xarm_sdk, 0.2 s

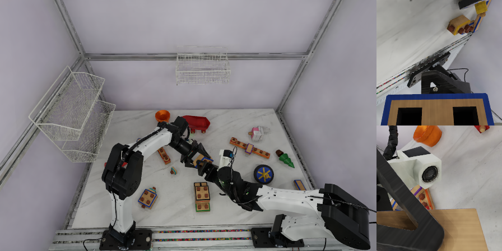R 259 -24 153, 79 48 -38, 10 -72 -69, 87. L 269 -14 163, -36 -78 -51, 37 -62 70, 63. Camera -127 62 878, 65 -1 -76, -2 -100 0
right.set_servo_cartesian([258.9, -23.7, 153.4, -119.2, -38.1, -39.9])
right.set_gripper_position(788)
left.set_servo_cartesian([268.7, -14.1, 163.3, 126.0, 30.5, -4.2])
left.set_gripper_position(572)

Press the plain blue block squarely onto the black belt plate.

right.set_servo_cartesian([266.4, -13.9, 161.9, -117.0, -38.2, -40.5])
right.set_gripper_position(793)
left.set_gripper_position(198)
